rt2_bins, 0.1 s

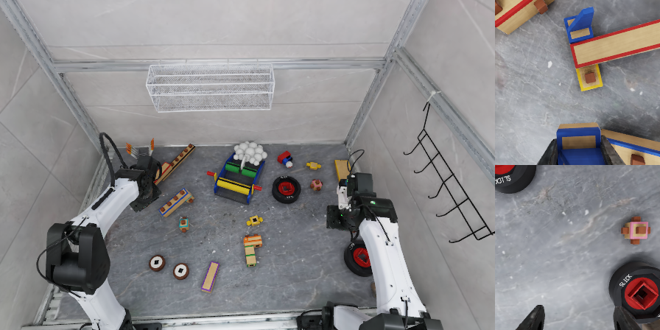R 267 -345 180, 33 -6 -94, -14 -99 1, 55. L 405 304 100, 27 29 -92, 71 -71 -2, 31. Camera -67 -30 912, 61 -4 -79, -5 -100 2

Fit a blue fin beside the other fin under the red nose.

0 128 128 128 128 128 128 98 134 129 126 128 127 131 255
